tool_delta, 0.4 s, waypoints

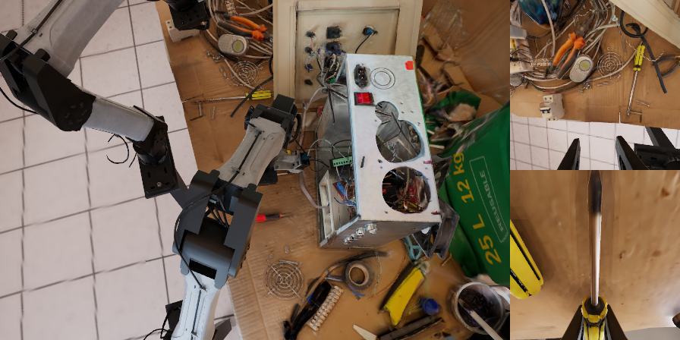R -3 794 283, -18 98 -4, 13 -1 -99, 19. L -111 567 554, 23 91 34, 27 27 -92, 35. Camera 817, 0 94 35, 100 0 0

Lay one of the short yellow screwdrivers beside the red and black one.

R500500500500501498514 L500501500500500499499
